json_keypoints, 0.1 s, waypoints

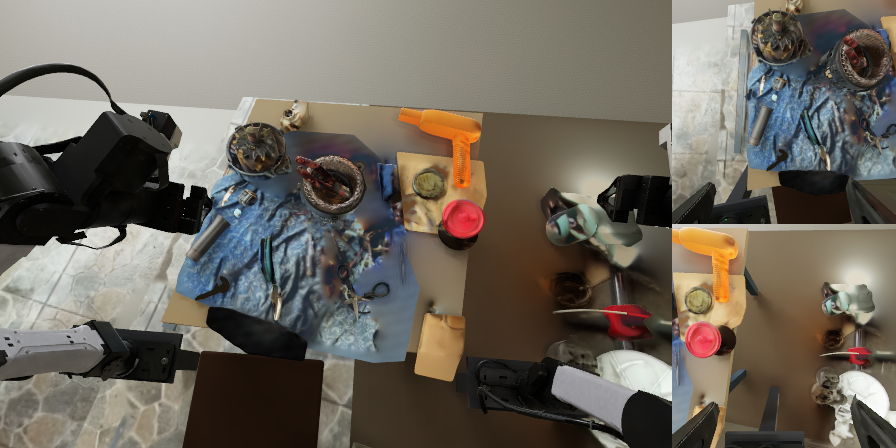R 274 -451 303, 44 -1 -90, -1 -100 0, 92. L 224 231 305, 43 -12 -90, -17 -98 5, 92. Camera -4 -24 858, 35 3 -94, 8 -100 0
{"right": {"points": [220.7, -450.6, 410.7, 274.7, -395.3, 303.2, 273.4, -507.1, 303.2]}, "left": {"points": [172.5, 245.3, 412.9, 214.2, 176.0, 308.0, 233.5, 286.0, 302.6]}}

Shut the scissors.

{"left": {"points": [165.8, 214.1, 417.6, 209.5, 143.2, 314.7, 227.4, 253.3, 307.1]}}
